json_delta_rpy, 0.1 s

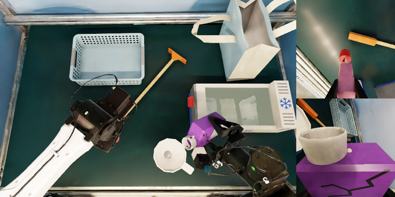R 239 -171 227, 73 53 -43, 60 -20 78, 80. L 237 125 166, 0 2 -100, 90 -43 -1, 24. Camera 150 -1 853, 29 1 -96, 0 -100 -1

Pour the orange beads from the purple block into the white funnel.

{"right": {"position": {"x": -2.4, "y": 1.2, "z": 5.7}, "rotation": {"roll": -1.8, "pitch": -1.0, "yaw": 0.2}, "grip": 0.42}, "left": {"position": {"x": 4.6, "y": -10.4, "z": -4.7}, "rotation": {"roll": -0.5, "pitch": -0.6, "yaw": -0.9}, "grip": 0.00}}
